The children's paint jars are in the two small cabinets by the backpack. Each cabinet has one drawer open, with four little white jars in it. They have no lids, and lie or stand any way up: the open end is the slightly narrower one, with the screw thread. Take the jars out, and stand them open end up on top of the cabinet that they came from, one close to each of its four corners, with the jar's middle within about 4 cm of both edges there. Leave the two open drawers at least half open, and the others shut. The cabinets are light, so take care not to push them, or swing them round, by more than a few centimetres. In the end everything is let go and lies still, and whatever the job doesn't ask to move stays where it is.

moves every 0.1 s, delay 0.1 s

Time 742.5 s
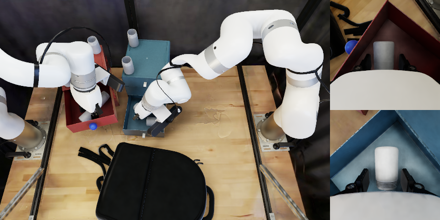C564 R474729359471594516569509572058e578609353 L426694340484595473422504562058e343594325

hold
R500500500500501500460 L500500499500500500460
R500500500500501500460 L500500499500500500460
R500500500500500500460 L500500500500500500460
R500500501500500500462 L500500500500500500461
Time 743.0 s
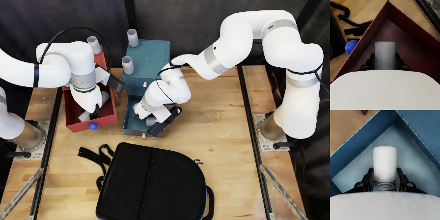C564 R474729359471594516570510571039e578609353 L426694340484595473422504562040e343594325

R500500501500500500462 L500500500500500500461
R500500501500500499462 L500500500500500500461
R502485497 L499489502
R503471493 L497478505
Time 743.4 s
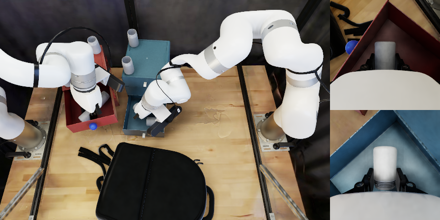C564 R475728359472595516570509571039e580609353 L426693340483595473422504562040e342594324

R503452489 L498467509
R506444487 L498463509
R506438486496504505490 L499457513505498499490
R508438485492509509490 L499453516509497499490
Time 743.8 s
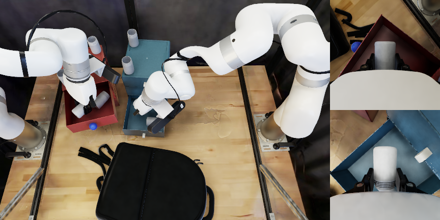C564 R477709355471595515571511570039e590602349 L424680343482595474422502562040e339595323

R511445490487515511490 L504460518518494499490
R511451491483519513490 L507470520526491500490
R512461498482520512490 L508478517528492499490
R512467500482519511490 L509483516528492498490
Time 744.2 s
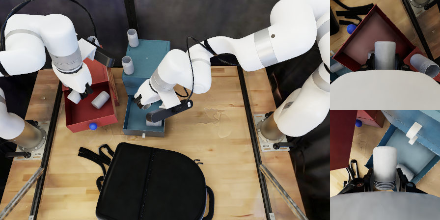C564 R480687351458591502581537545039e606596341 L425666351483599502415485551040e335596319

R512471503480519510490 L508487516528491497490
R511472505478519509490 L508489516527491496490
R511471510474520509490 L507492516527492495490
R511469513471521509490 L507494516528493494490
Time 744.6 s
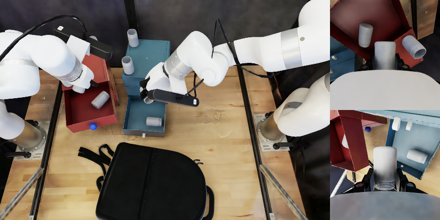C564 R484675351443581487582558504039e618594334 L428660360486591540408473528040e333597314

R511469519468521507490 L507497516528494493490
R512470521465520506490 L507498517527494492490
R512471528463519504490 L507501518526494491490
R512473531462517503490 L507502519527495490490
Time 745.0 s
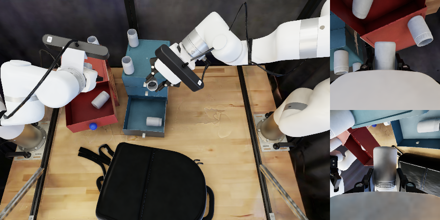C564 R489663357430564469570553451039e625594332 L432657368490569572402479507040e333599308

R511477539462515501490 L507507520526497490490
R511482543462512499490 L507512521525498490490
R509499544468510499490 L504521517519499493490
R508513543474507499490 L503527511512500496490
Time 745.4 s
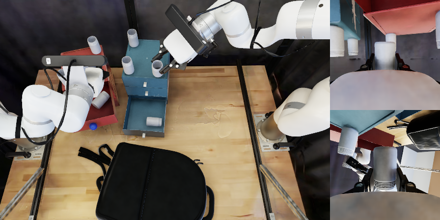C564 R494654370422540453557516419039e623594337 L436659377496538592400497497040e338599304

R505524525485503498490 L501525505505500498490
R501527513496502499490 L499522500
R500520500 L500515499
R501517499 L500512500
